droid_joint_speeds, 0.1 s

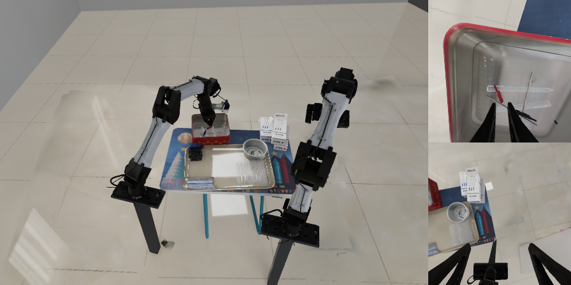R joints -13 76 97 -83 -5 -12, 275 -356 311, 49 -2 -87, 1 -100 2, 95. L joints -18 142 128 -69 6 42, 483 139 48, 10 -13 -99, -87 -49 -3, 20. Camera -599 -182 953, 71 19 -68, 26 -96 0

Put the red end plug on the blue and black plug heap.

[0.00, 0.00, 0.00, 0.00, 0.00, 0.00, 0.00, 0.00, 0.04, 0.08, -0.06, -0.01, -0.02, 0.79]
